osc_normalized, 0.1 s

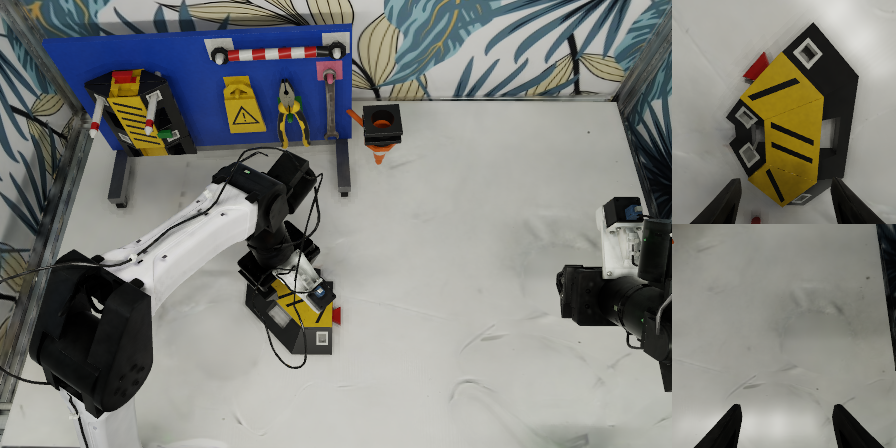R 249 -317 218, 57 0 -82, -1 -100 0, 64. L 310 95 81, -9 -13 -99, -70 71 -3, 63. Camera -10 -2 861, 48 2 -88, 1 -100 -2

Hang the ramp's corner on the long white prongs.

[0.000, 0.000, 0.000, 0.000, 0.000, 0.000, -0.40, 0.000, 0.000, 0.000, -0.007, 0.000, 0.001, -0.41]
